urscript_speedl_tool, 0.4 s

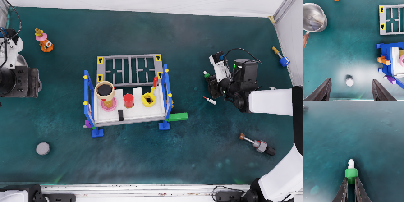R 253 704 444, -29 66 69, 92 0 38, 13. L -294 502 283, 0 91 40, 100 -1 1, 61. Camera 724, 4 90 44, 100 -5 0

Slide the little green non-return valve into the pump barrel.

speedl(in_tool([0.041, -0.050, -0.023, 0.40, -0.23, -0.51]), a=5) # right
rq_move(236) # right
speedl(in_tool([0.000, 0.000, 0.000, 0.00, 0.00, 0.00]), a=5) # left
rq_move(87) # left
